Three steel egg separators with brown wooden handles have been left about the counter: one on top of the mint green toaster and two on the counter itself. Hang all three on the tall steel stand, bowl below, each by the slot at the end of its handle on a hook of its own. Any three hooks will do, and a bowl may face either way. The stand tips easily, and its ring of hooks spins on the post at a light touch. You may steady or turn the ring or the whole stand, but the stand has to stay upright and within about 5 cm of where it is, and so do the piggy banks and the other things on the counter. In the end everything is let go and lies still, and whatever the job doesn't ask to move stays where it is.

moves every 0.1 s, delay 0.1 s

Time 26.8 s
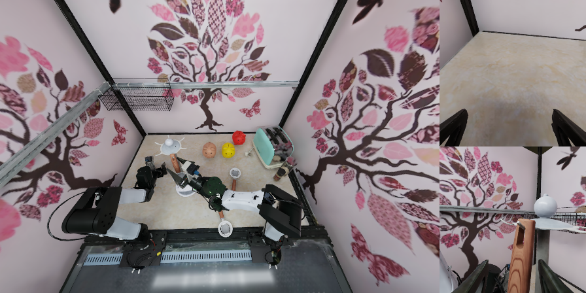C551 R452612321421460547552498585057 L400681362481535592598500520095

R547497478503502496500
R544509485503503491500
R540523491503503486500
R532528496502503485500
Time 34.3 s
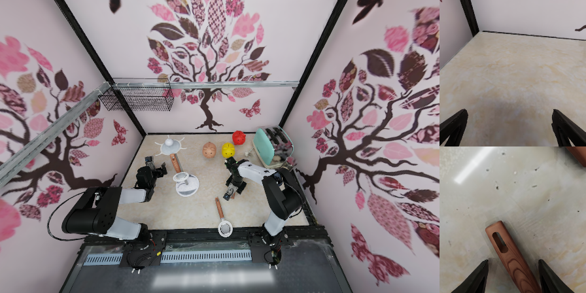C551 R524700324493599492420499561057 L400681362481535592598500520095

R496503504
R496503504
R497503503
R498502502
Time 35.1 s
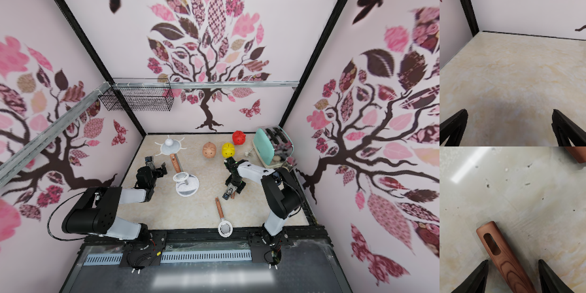C551 R523701325492599493421498561057 L400681362481535592598500520095

hold
R500499500500500500460
R500499500500500500460
R500499500500500500461
R501499500500500499478
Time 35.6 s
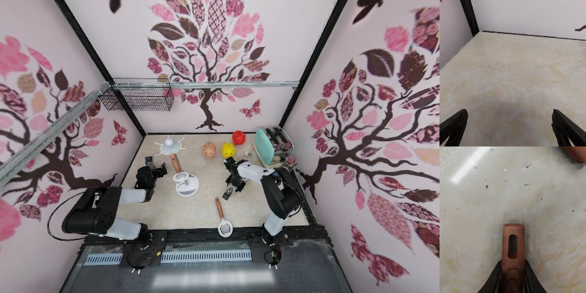C551 R522701325492599493421498561023 L400681362481535592598500520095

R501499500500500499478
R501499500500500499478
hold
hold
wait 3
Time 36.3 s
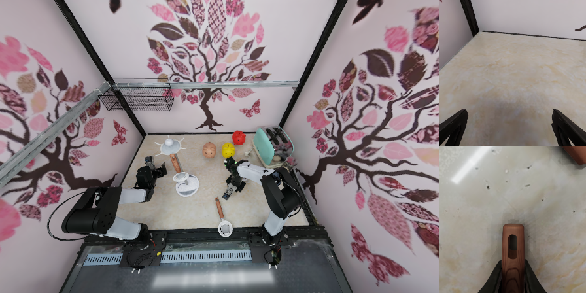C551 R523701325492599493421498561022 L400681362481535592598500520095

hold
hold
hold
hold
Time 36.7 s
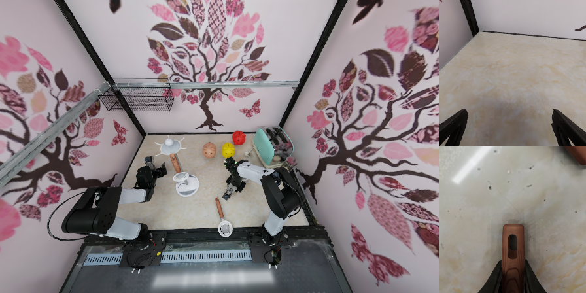C551 R523701324493599493421499561022 L400681362481535592598500520095

hold
hold
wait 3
R499487500501502502490
R499474500502504503490
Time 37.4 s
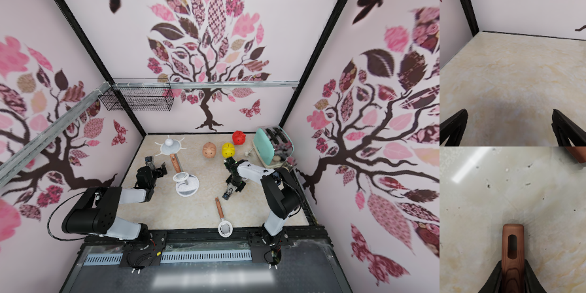C551 R523701325493600493421499561022 L400681362481535592598500520095

R496460501503508508490
R492450501504512514490
R488450500503516518490
R486456498501518521490
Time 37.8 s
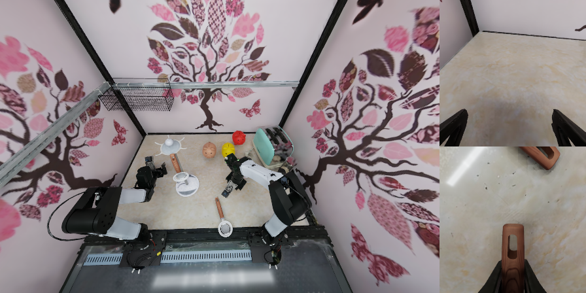C551 R521691326486599498425491566022 L400681362481535592598500520095

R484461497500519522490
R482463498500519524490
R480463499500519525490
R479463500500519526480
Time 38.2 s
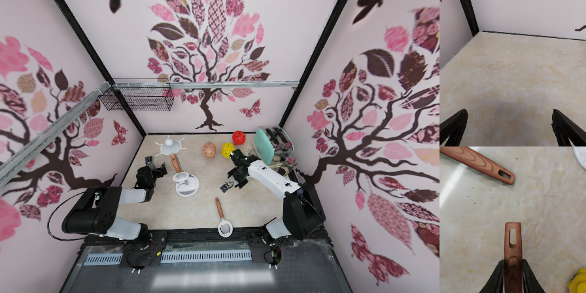C551 R517679326469595504441477578010 L400681362481535592598500520095

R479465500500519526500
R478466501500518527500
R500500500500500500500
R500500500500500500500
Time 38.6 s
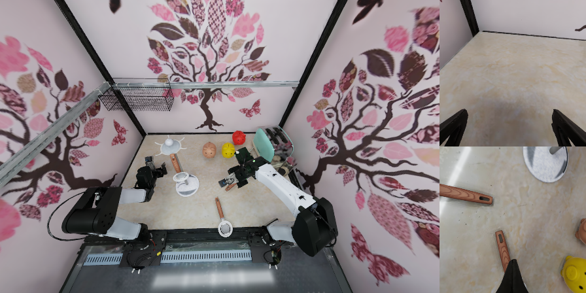C551 R513669325453587512461467586000 L400681362481535592598500520095

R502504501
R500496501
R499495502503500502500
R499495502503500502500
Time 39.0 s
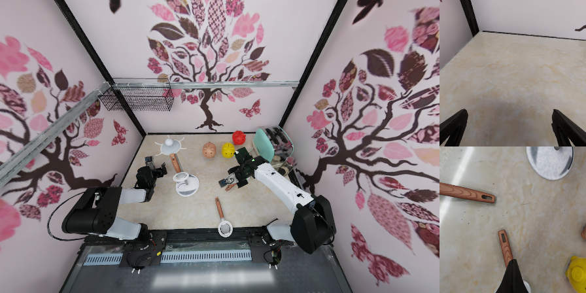C551 R514671325456589509460471587000 L400681362481535592598500520095

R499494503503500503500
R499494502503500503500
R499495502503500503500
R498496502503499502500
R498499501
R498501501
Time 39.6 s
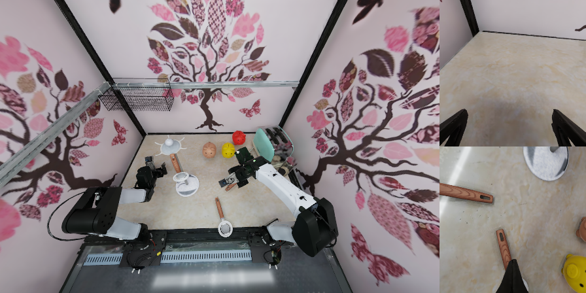C551 R513669325454588511460468586000 L400681362481535592598500520095

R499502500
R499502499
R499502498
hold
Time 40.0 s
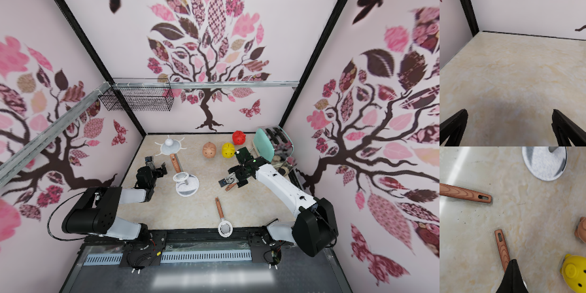C551 R513670326454588512460468586000 L400681362481535592598500520095

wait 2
R503507503498498497540
R506514506496497494540
R510526512493494488534
R515532517491492483509
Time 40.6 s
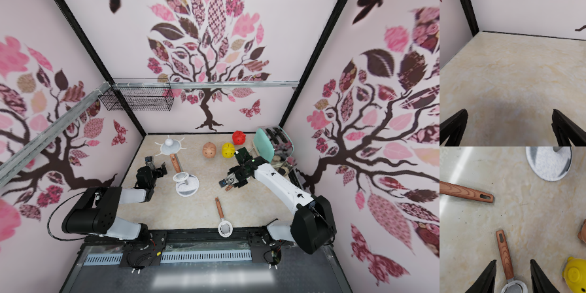C551 R513672326456589508457471585041 L400681362481535592598500520095

R519534521492491480505
R522535520492490478500
R521535514493491480500
R519533510494493483500
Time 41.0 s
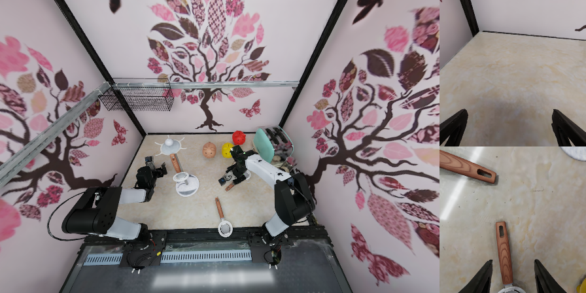C551 R516682332467594498448484584048 L400681362481535592598500520095

R516522504496495487500
R511518503498497491500
R507516503500498494500
R505518502500499495500
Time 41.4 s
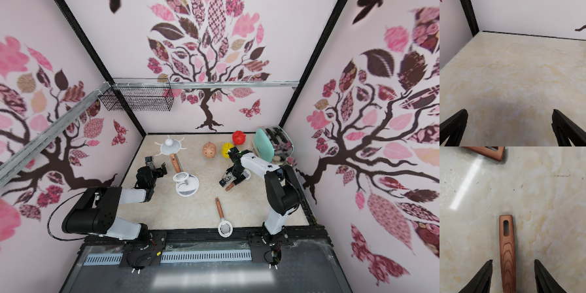C551 R519692333478597492442494581048 L400681362481535592598500520095

R505520500499500495500
R506520498498500495500
R506517498498500495500
R505516498499500496500
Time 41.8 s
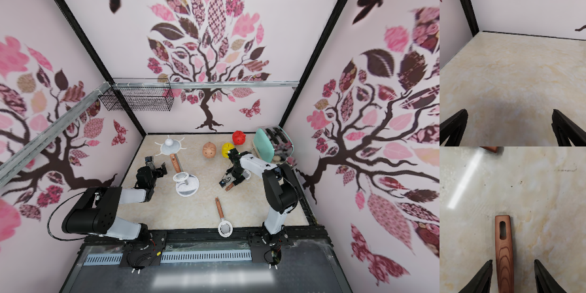C551 R519695334479597493442493581048 L400681362481535592598500520095

R506513498499500496500
R506514497498500495500
R505514498498500495500
R505514497498500495500
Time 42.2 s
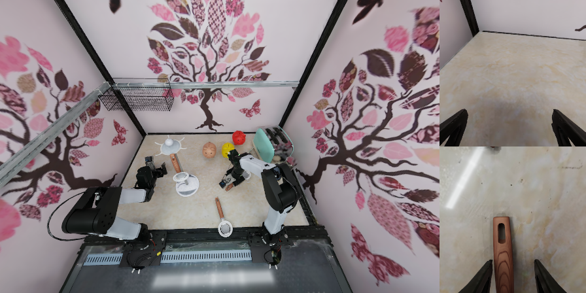C551 R519698334478597493442493581048 L400681362481535592598500520095

R506512496498500495500
R506509496498500495500
R505507496498500495500
R505507496497500495500
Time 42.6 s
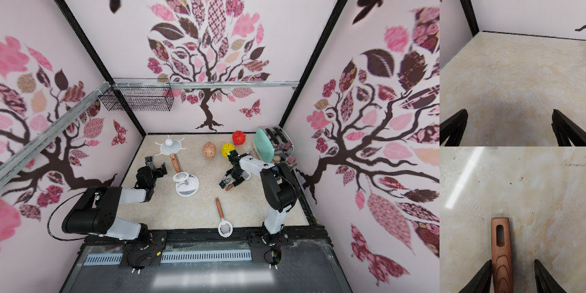C551 R519699334478597494442492581048 L400681362481535592598500520095

R506507496497500495500
R505506496497501496500
R504502497498501497500
R503500497
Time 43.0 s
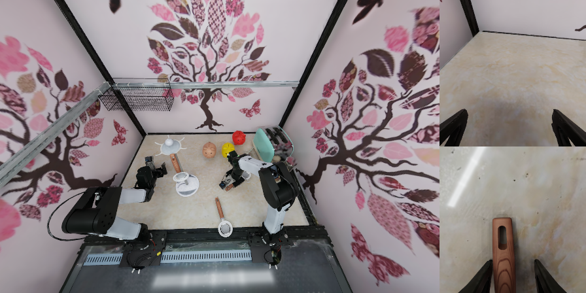C551 R520701334481598492441495581048 L400681362481535592598500520095

R502499498
hold
hold
hold
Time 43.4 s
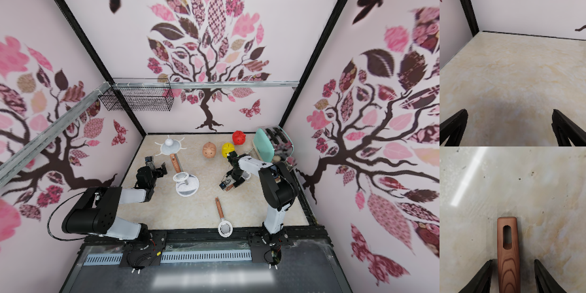C551 R521701333483598491441497581048 L400681362481535592598500520095

R499499501
R499499502
R499499502
R499499502
R499499502
R499499502
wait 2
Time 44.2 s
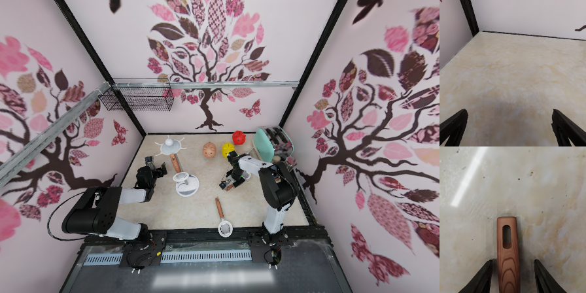C551 R521701333483598491442497581048 L400681362481535592598500520095

R500500500500500500460
R499500500500500500460
R500500500500500500472
R500501500500500500479
